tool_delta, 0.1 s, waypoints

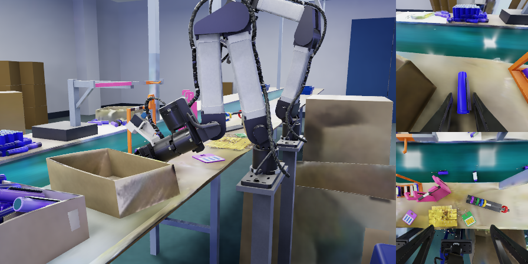R 108 -45 1357, -42 89 17, 39 1 92, 93. L -171 241 851, -86 45 24, 26 0 96, 37. Camera 258, 0 18 98, 100 0 0

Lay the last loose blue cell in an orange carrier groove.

R500500500 L499499507501501499502
